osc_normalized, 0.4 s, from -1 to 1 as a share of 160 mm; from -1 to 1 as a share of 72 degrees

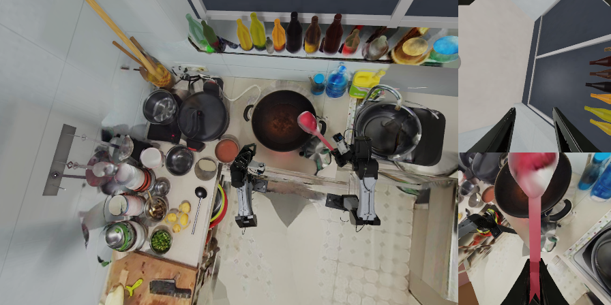R 227 -139 323, 25 58 -77, 72 -65 -25, 13. L 147 221 487, 49 -48 73, 77 -15 -62, 57. Camera -16 -7 1622, 11 28 -95, 21 -95 -25

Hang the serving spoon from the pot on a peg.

[-0.411, 0.608, 0.360, 0.205, 0.087, 0.163, 0.99, -0.264, -0.480, -0.314, 0.268, -0.017, -0.280, -0.15]
